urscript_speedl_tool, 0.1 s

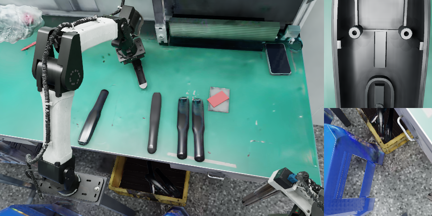R 225 604 74, -48 82 30, 66 11 75, 67. L -169 684 636, 6 95 31, 95 -15 26, 37. Camera 717, -8 86 51, 100 9 0

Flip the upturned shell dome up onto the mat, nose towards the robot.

speedl(in_tool([0.227, 0.112, 0.034, 0.29, 0.62, 1.49]), a=5) # right
rq_move(69) # right
speedl(in_tool([-0.129, 0.089, -0.189, -1.12, 0.03, -0.55]), a=5) # left
rq_move(255) # left
